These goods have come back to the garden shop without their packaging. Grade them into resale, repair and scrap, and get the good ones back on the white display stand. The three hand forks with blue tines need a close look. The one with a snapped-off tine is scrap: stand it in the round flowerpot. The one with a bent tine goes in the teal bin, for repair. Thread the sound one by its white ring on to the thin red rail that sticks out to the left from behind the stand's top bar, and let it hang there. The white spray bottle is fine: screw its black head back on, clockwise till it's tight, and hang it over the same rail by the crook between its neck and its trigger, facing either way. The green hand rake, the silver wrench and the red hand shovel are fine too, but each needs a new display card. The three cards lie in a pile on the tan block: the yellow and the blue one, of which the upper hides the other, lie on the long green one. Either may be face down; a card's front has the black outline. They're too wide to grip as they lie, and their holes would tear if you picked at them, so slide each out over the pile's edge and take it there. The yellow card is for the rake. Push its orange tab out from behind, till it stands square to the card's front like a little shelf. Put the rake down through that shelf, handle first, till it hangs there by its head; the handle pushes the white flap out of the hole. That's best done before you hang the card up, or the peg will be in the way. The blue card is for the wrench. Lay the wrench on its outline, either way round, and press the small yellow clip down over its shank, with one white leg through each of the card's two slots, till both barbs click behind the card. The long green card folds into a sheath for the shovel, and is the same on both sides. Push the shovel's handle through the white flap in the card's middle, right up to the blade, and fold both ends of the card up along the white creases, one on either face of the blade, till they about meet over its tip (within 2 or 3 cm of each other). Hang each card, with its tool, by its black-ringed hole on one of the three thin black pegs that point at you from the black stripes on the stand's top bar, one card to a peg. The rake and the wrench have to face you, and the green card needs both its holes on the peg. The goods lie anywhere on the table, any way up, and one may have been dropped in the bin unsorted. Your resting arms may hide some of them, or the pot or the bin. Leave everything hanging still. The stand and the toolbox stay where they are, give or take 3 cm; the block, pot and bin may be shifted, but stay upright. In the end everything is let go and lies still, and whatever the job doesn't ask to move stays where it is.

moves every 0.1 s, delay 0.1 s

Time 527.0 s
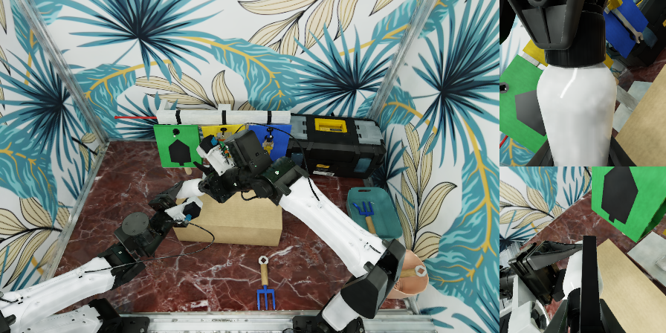C552 R475641346429563530560533572029 L460659362545507589552579468047

R500498499437554526490
R500499498447545522490
R500499498455538518490
R499498498469527513490
R499498497479517509490
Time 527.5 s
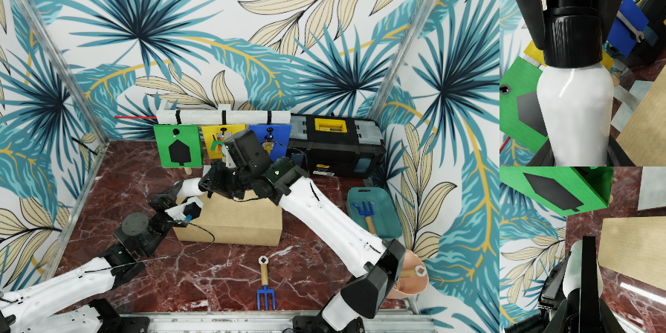C552 R476641348430564531568573504029 L460659362544506589550581469046

R499498497487510505490
R498498496492505503490
R498498496494503502490
R498498496495502502490
R498498496496501501490
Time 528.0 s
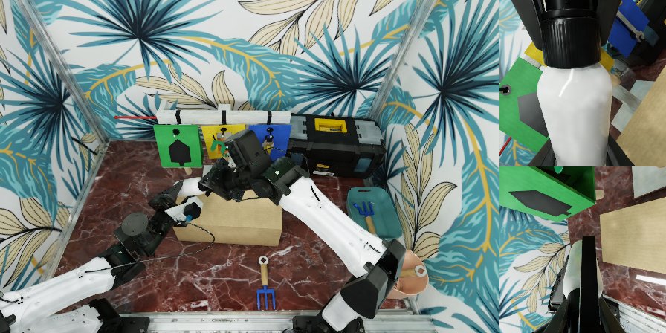C552 R476641349430564532564576487029 L460659362544506589550581470045

R498498497
R499499497
R499500497 L501503499
R499501497 L501503500
R499501497 L501503500
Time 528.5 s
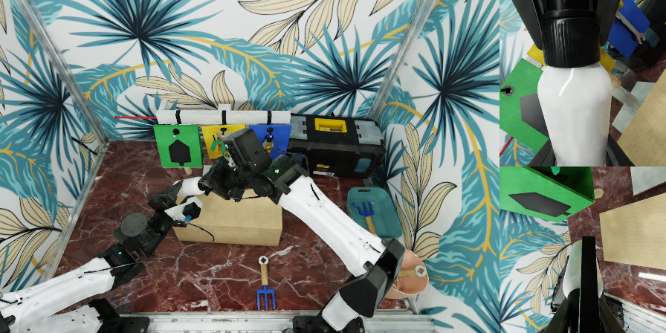C552 R476640349430564531563576484029 L460658362545505589551581470045

R499500497 L500503500
R499500498 L500502500
R499500498 L500502500
R499500498 L500502500
R499500498 L500502500
R499500498 L500502500
R499500498 L500502500
R499500498 L500502500
R499500498 L500502500
L500502500
L500502500499500501514
L500502500499500501508
L500502501
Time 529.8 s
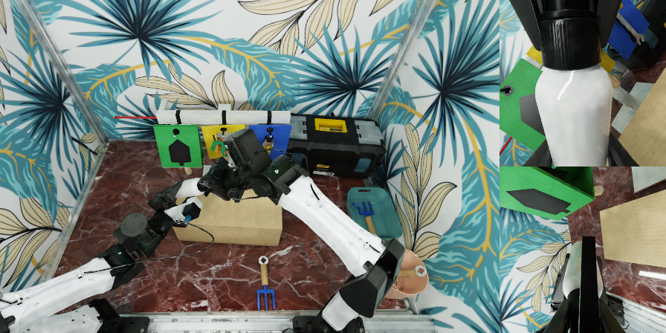C552 R475640347429564529563576484029 L460658361545505589551580469053

R506502508503503498490 L499502501
R507501510503504498490 L499502501
R506501510503504498490 L499502501
R506501509503503499490 L499502501
R504501507503503499490 L500501504499499500500
R504500507502503499490 L500499507499499498500
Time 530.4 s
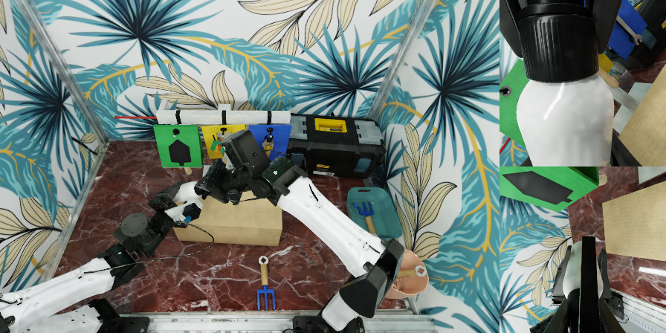C552 R474641346428564526563576485029 L460659361546506589550580469053

R503500506502503500490 L501498507
R502499504 L502497509500499497500
R501499503 L502495510500500496500
R500496502 L501493509501500496500
R499494500 L500490507502500496500
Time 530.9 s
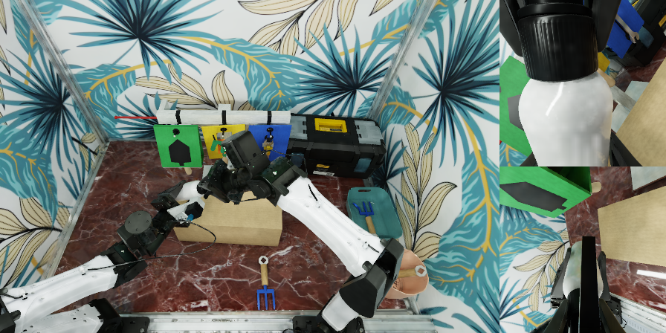C552 R475642348430565529564575484029 L461661363546508588551579466053

R499495498 L500491505502500496500
R499496498 L500492504502500497500
R499496498 L500492504502500497500
R500496498 L500492504502500498500
R500497497 L500493504
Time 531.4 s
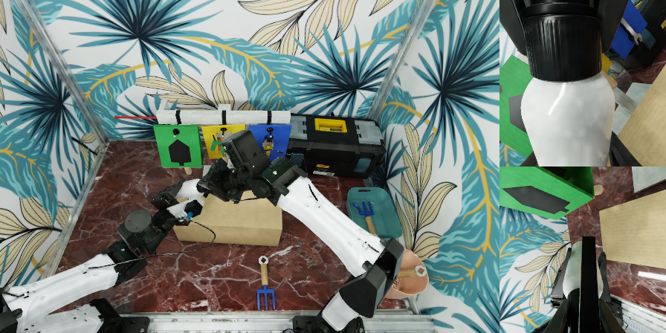C552 R475641348430565530563576485029 L461660364546507589552578466053

R501498497 L501494502
R500499497 L500496501
R500500497 L500497500
R500501497
R500502497
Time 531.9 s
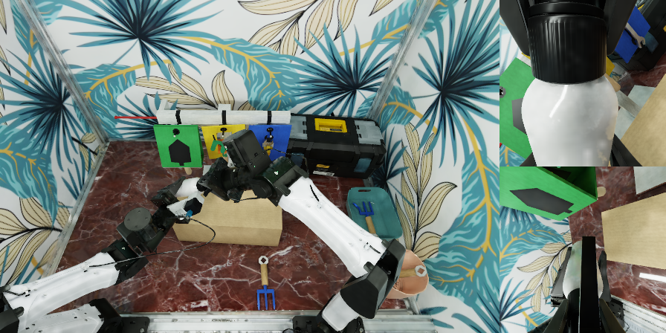C552 R475640348429564531562577485029 L461658364546506588553578467053

R500502497
R500502498
R500502498
R501502499
R501502499
R501502499
R501502499
R501502499
R501502500 L499500500500499500495
R501502500 L500500500500499500495
L500500500500500500494
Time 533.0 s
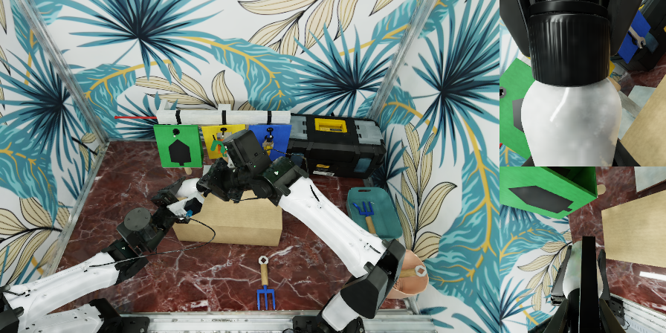C552 R475641348429564530562577485029 L461658364546506588553578467050

L500500500500500500494
L500500500500500500494
L500500500500500500494
L500500500500500500494
L500500500500500500495
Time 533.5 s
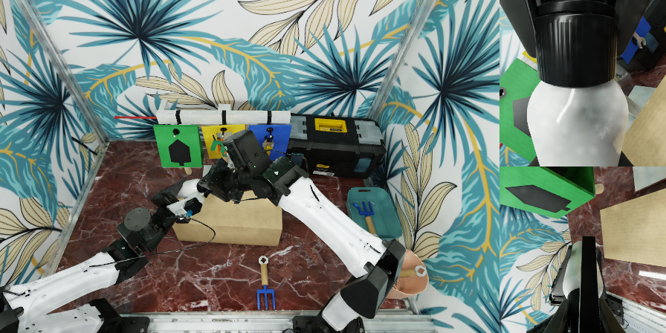C552 R475641348429564530563576485029 L461658364546506588553578467043

L500500500500500500507
hold
hold
hold
hold
R499500501500500500520 L500500500500500500490
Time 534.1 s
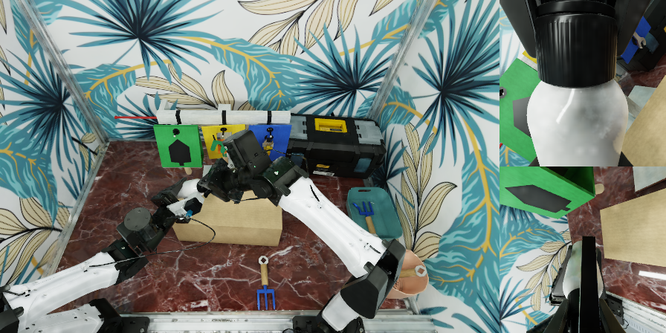C552 R475641348429564530563576485029 L461658364546506588553578467043

R500500501500500500520
R500499501500500500514
R499500500
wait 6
R510491496
R520482492
R529475487500499499500
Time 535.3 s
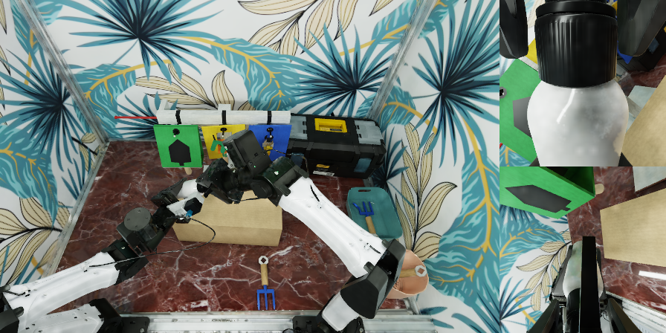C552 R476641347429564530563576484047 L461658364546506588553578467042

R536470482
R535481478501498496500
R532495476499497493500
R527517476498496488500 L488503500499497497490
R524532478497496485500 L476506499498495495490
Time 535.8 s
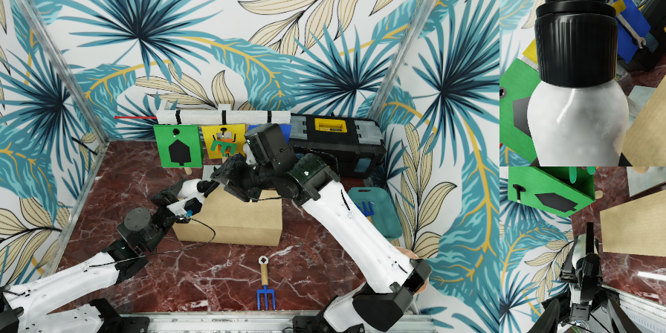C552 R487630342429563532563577487047 L461658364546506589553578467042

R525553474498496480500 L459508499499491491490
R528567470498495475500 L449509497499489487490
R530576467500495471500 L450498500503489481490
R531576467501494470500 L454486502507490477490
R533576468502494469500 L462475505511494472490
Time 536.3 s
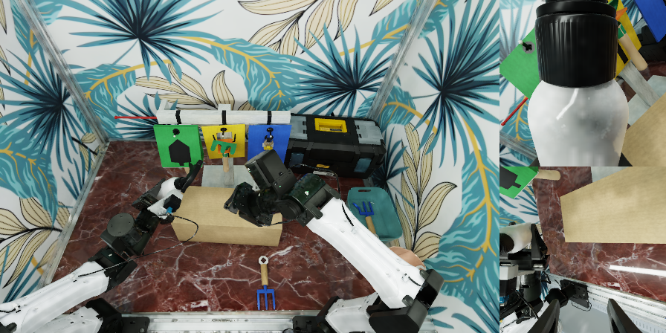C552 R494650332444579526579560489047 L444660366532501595567570476042

R534575469503495469500 L467470505514496470490
R535575470503495469500 L476473503513500471490
R535574471504495470500 L482481502511502474490
R534571473505496471500 L486488500508504478490
R533569474505496472500 L488493500506504480490
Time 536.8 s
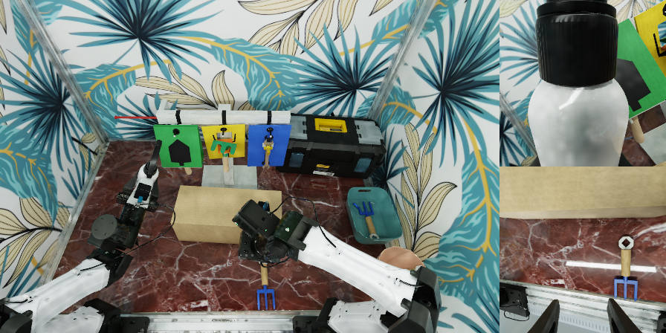C552 R503680317475594522596526498047 L431650370521480596588547490042

R530560478505498475500 L490499501503505483490
R528553483505499477500 L492504502502505484490
R523541489504501481500 L492508503500505486490
R520531492504501485500 L493511504499505487490
R516518497504502490500 L493512506498504488490
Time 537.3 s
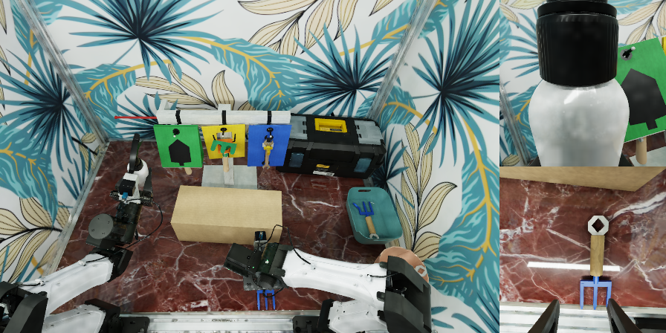C552 R510701307498597523600501506047 L427649372518472594596528490042

R514510499503502492500 L494513508497504488490
R514507500502502493500 L494516515495504489490
R514507499501501492500 L493515520494503489490
R515507498501501492500 L493514531493502490490
R515507498500501492500 L494512539492502491490
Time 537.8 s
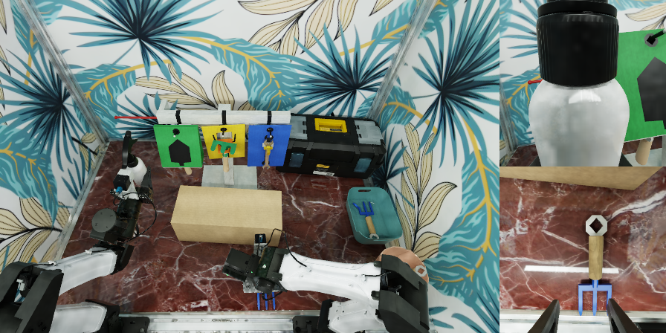C552 R510703307499597526600499505047 L423655378516475596598513487042

R514506498500500493500 L494515548491501494490
R511504498500500494500 L494520553489500496490
R508502498500500496500 L496522544489500498490
R505501499 L497521533490501500490
R502501499 L498516516493501500490
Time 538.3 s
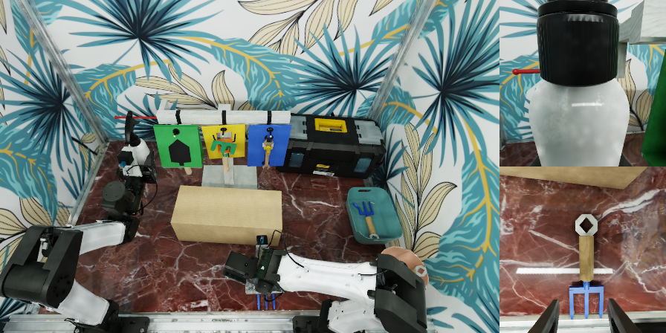C552 R512704307505596527600494504047 L421659397513482598599505488042

L499512507495501501490
L500510502496501501490
L500508502497501501490
L500507501497501501490
L500506501
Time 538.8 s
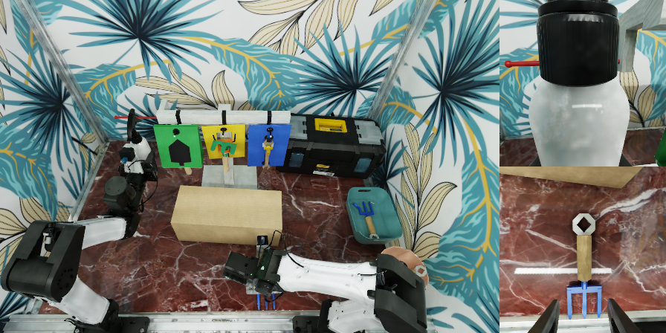C552 R513705307506596527600493504047 L421661399513486598599504488042

L500506501
L500504501
L500502500
hold
hold
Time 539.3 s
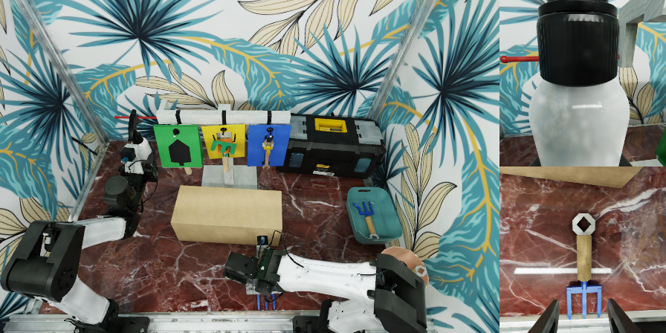C552 R513705307506596527600493504047 L421663400514488598599504487042

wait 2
L500499510
L499498520500499500490
L499497529500498500490
L499497531
L498497528500497500490
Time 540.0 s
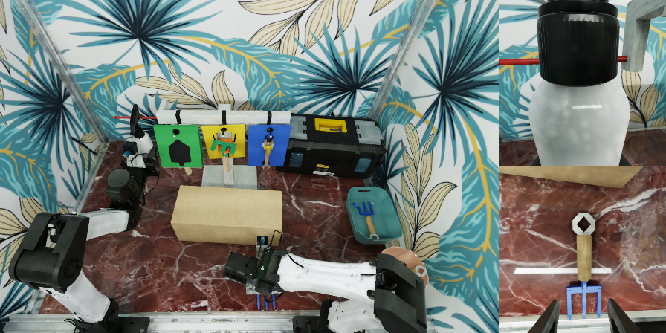C552 R513705307506596527600493504047 L421662406513488598599504487042

L497498525500497500490
L497499516
L497500508
L497501502
L497500501
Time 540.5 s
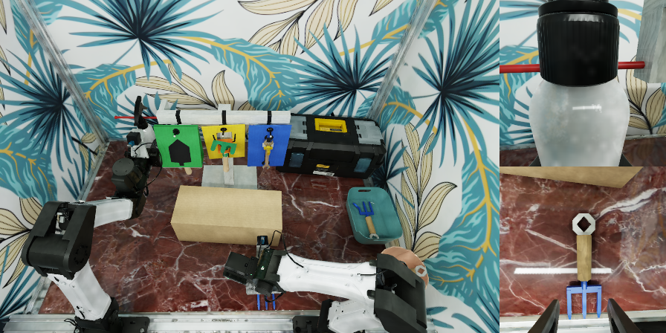C552 R513705307506596527600493504047 L421662414513488598599504488042

L497499501
L497499501
L498499501
L498500500
hold
hold
